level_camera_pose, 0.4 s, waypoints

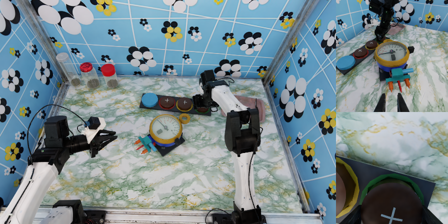R 184 853 624, -4 94 33, 99 0 13, 74. L -195 670 350, 85 33 42, 44 0 -90, 15. Camera 884, 1 83 56, 100 -1 0
R546713406496594533599500513074 L451667338585533542544500410015

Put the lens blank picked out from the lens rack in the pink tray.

R547705406495594533599500513033
